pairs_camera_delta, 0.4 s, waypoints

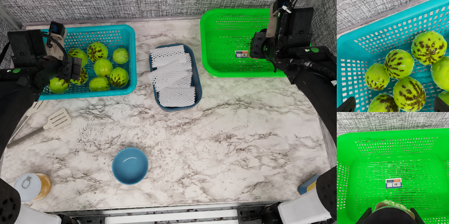R 282 -214 656, 4 -46 89, 100 7 -1, 44. L -331 -166 679, -9 -42 90, 95 22 20, 93. Camera 750, 0 -28 -96

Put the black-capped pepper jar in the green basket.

R: position x=-70 y=-85 z=+46 rotation rx=+1.2 ry=-2.8 rz=-9.5 grip=-44 | L: position x=+5 y=-25 z=+25 rotation rx=-17.3 ry=-2.0 rz=+5.3
